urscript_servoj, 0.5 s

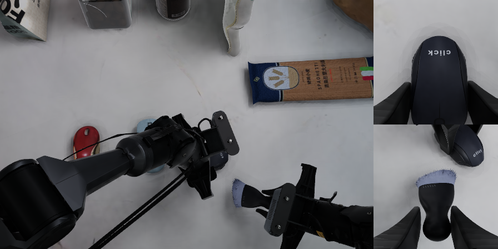R joints 11 73 -9 -94 -30 37, 168 -152 74, 30 57 -76, 95 -28 17, 28. L joints -52 118 -69 -9 32 26, 255 -32 23, 10 -24 -96, -93 -36 -1, 53. Camera 20 -10 987, 31 1 -95, 3 -100 0
servoj([0.1938, 1.2821, -0.1593, -1.6401, -0.5264, 0.6479]) # right
rq_move(184) # right
servoj([-0.9149, 2.0570, -1.2041, -0.1537, 0.5565, 0.4515]) # left
rq_move(118) # left

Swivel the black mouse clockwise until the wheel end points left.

rq_move(255) # right
servoj([-0.8613, 2.0874, -1.2488, -0.3010, 0.6438, 0.9426]) # left
rq_move(146) # left
